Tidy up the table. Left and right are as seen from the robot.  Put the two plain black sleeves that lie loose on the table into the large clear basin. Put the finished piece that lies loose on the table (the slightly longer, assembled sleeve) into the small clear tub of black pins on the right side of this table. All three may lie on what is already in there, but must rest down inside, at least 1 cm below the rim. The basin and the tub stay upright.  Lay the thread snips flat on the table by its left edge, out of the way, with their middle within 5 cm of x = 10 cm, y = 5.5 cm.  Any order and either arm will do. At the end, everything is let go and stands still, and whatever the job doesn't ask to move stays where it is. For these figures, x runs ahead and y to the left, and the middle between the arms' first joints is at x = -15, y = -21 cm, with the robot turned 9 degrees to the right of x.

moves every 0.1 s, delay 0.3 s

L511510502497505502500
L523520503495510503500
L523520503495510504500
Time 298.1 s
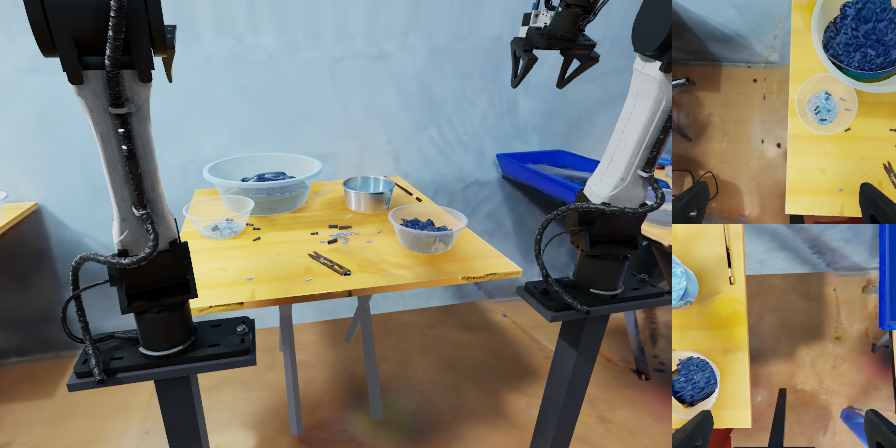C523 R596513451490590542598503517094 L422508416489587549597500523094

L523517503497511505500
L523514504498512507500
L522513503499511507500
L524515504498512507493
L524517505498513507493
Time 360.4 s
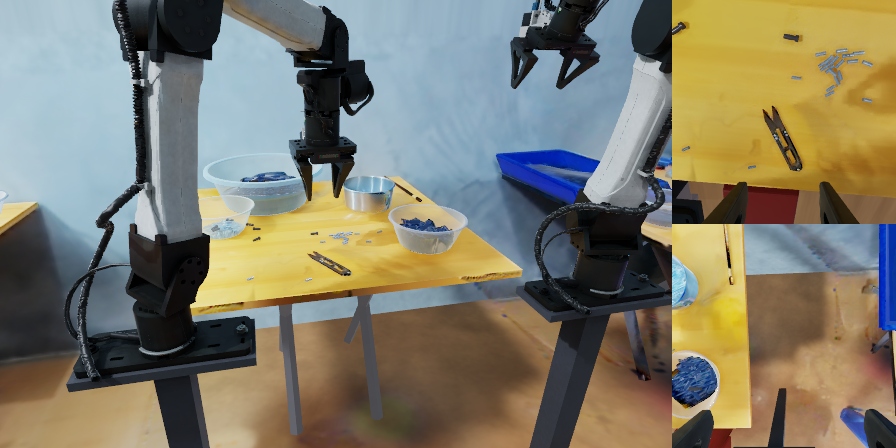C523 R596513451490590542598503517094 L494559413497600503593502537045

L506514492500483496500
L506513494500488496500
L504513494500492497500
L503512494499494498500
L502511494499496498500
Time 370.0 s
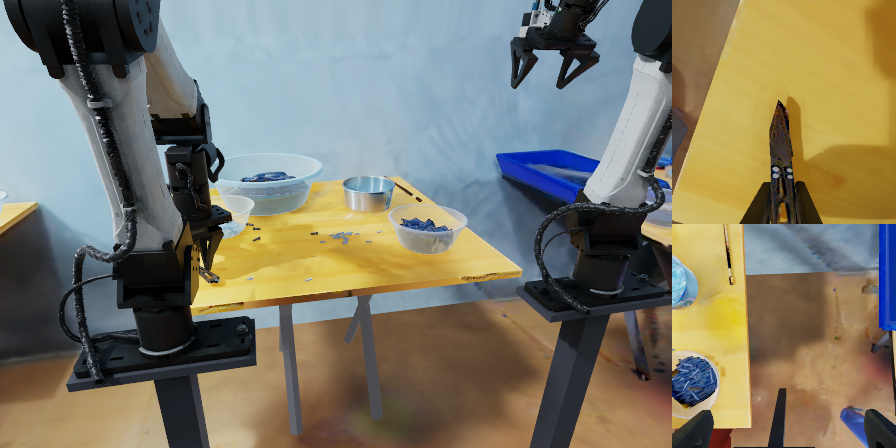C523 R596513451490590542598503517094 L443583396500600497575502566015

L498498504
L499498503
L499498503
L499498502
L499498502
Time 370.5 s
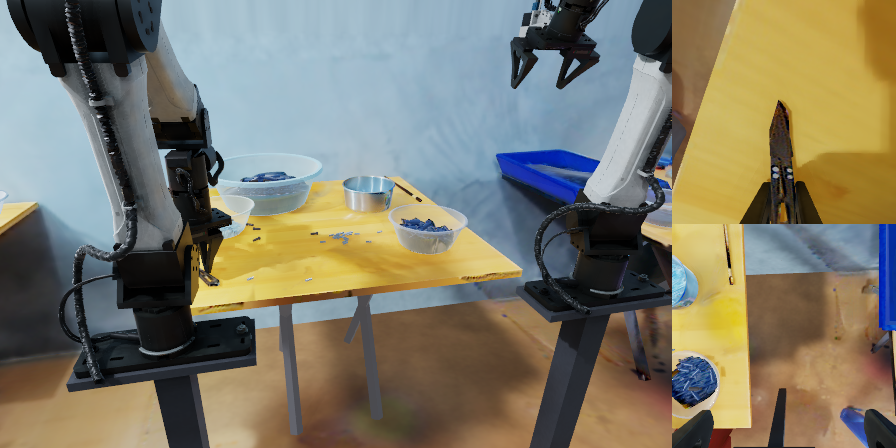C523 R596513451490590542598503517094 L443584397500600498575501566015

L499498502
L500498502
L500499502
L500499502
L500498502
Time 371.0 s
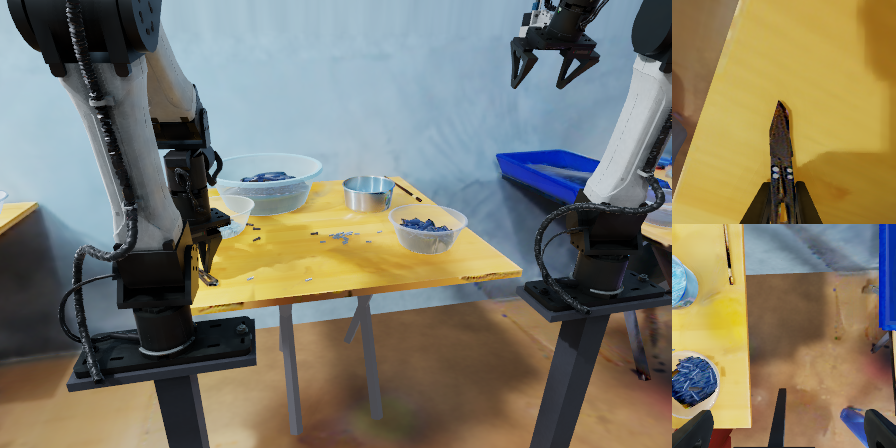C523 R596513451490590542598503517094 L442584397500600498576501565015

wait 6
L500499501500500500519
L500500500500500500519
L500500500500500500514
hold
hold
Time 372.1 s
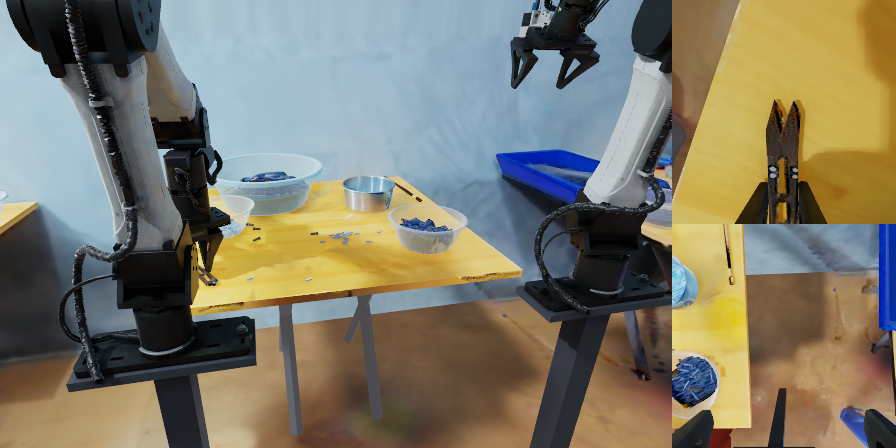C523 R596513451490590542598503517094 L442584397500600499576500565033

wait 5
L500485500
L500470500
L500453500499500500521
L501445497498500500521
L502449489495500500527
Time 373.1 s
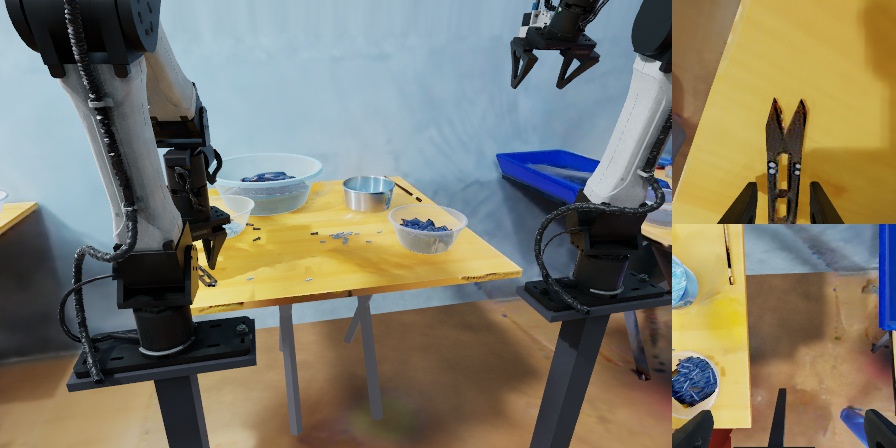C523 R596513451490590542598503517094 L442581398500600501576499565033

L502455484493500499517
L502474482491499499509
L502488484492499499500
L502498485493500499500
L502500489495500500500
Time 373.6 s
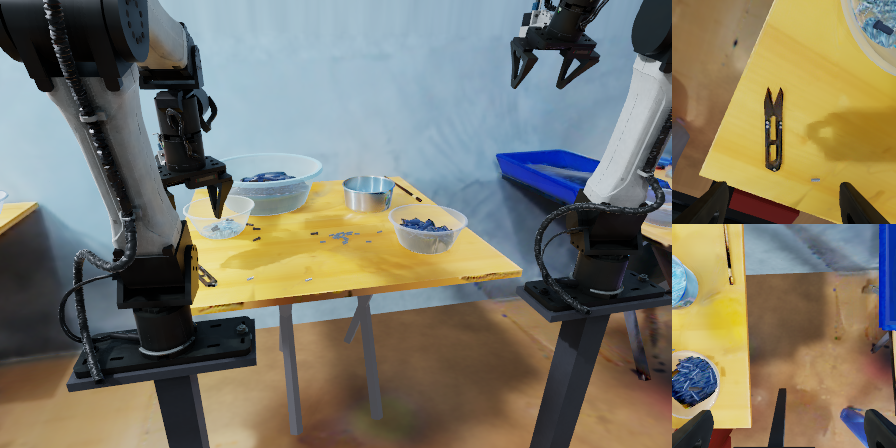C523 R596513451490590542598503517094 L442561401500600505576497565070

L501500493496500500500
L501500495
L500500496
hold
hold
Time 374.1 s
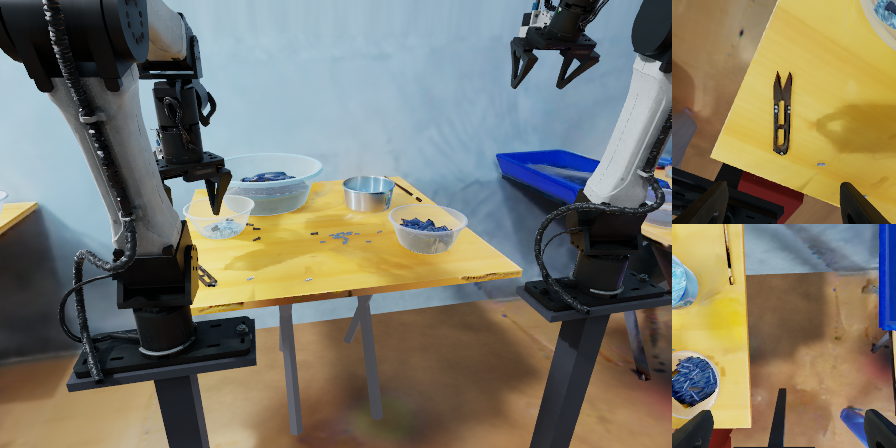C523 R596513451490590542598503517094 L442560398500600500576500565070

hold
hold
hold
hold
hold
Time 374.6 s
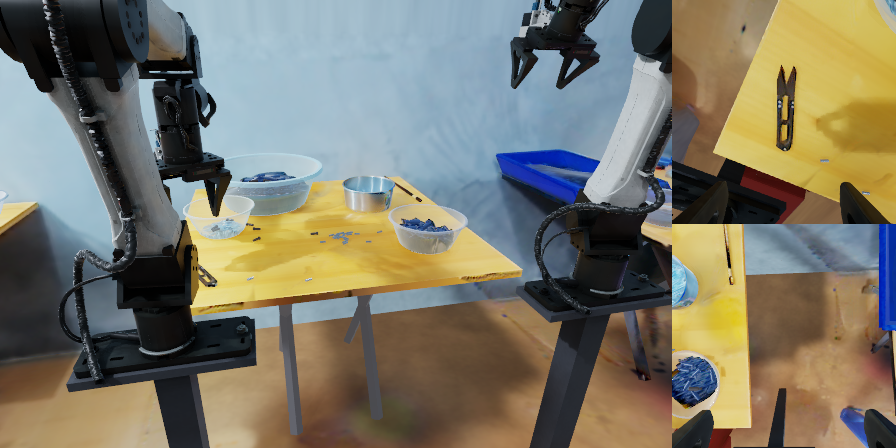C523 R596513451490590542598503517094 L442560397500600499576500565070

hold
hold
hold
hold
hold
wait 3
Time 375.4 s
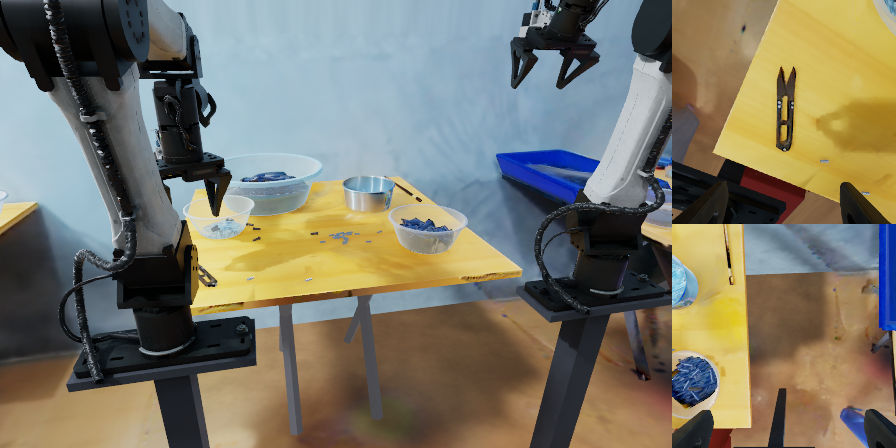C523 R596513451490590542598503517094 L442560397500600499576501565070

hold
hold
hold
hold
hold
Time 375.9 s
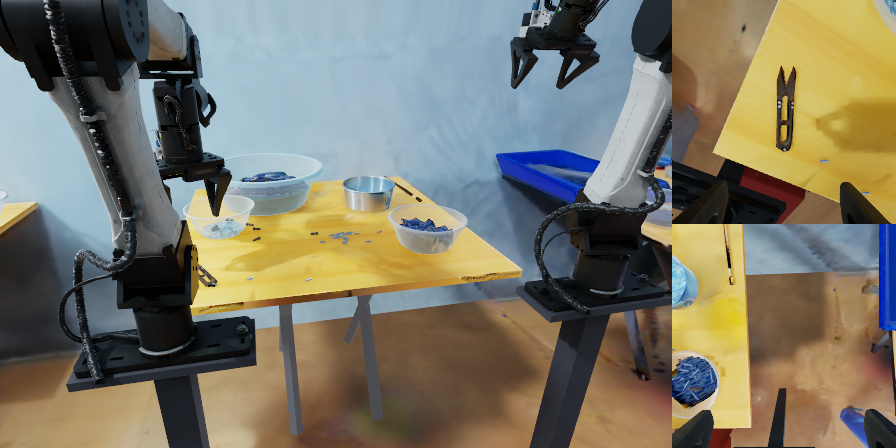C523 R596513451490590542598503517094 L442560397500600499576501565070

done
